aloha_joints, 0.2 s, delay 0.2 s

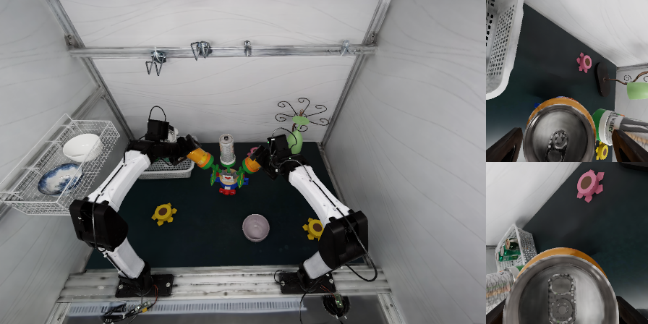R joints 19 88 80 -36 -7 58, 404 -141 244, 63 35 -69, -34 -68 -65, 87. L joints -13 100 98 -43 20 -40, 453 151 267, 57 -48 -67, 11 -76 64, 88. Camera -135 -60 882, 65 -1 -76, -2 -100 0
[-0.226, 1.744, 1.709, -0.750, 0.354, -0.698, 0.99, 0.326, 1.535, 1.401, -0.635, -0.129, 1.011, 0.99]

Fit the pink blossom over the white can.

[-0.182, 1.661, 1.736, -0.869, 0.381, -0.651, 1.00, 0.288, 1.378, 1.405, -0.756, -0.130, 0.888, 1.00]
